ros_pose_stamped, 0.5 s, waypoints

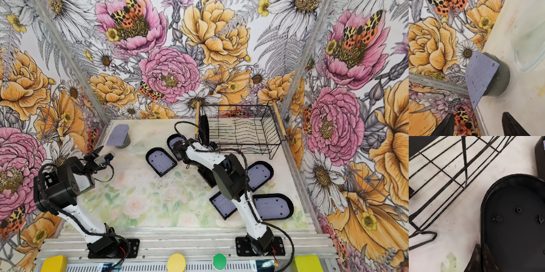R 374 -103 67, 34 -52 -79, -79 -61 6, 4. L 434 449 100, 96 -21 -20, -28 -43 -86, 55. Camera -125 -78 890, 64 0 -77, -1 -100 -1
right_pose: {position: {x: 0.3736, y: -0.1034, z: 0.0667}, orientation: {x: 0.851, y: -0.410, z: 0.280, w: 0.170}}
right_gripper: {position: 0.0037}
left_pose: {position: {x: 0.4342, y: 0.4489, z: 0.1000}, orientation: {x: -0.620, y: 0.465, z: -0.576, w: 0.260}}
left_gripper: {position: 0.0546}

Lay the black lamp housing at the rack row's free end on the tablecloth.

right_pose: {position: {x: 0.3471, y: -0.1280, z: 0.0331}, orientation: {x: 0.846, y: -0.381, z: 0.285, w: 0.239}}
right_gripper: {position: 0.0000}
left_pose: {position: {x: 0.4790, y: 0.4368, z: 0.0978}, orientation: {x: -0.492, y: 0.548, z: -0.561, w: 0.378}}
left_gripper: {position: 0.0560}
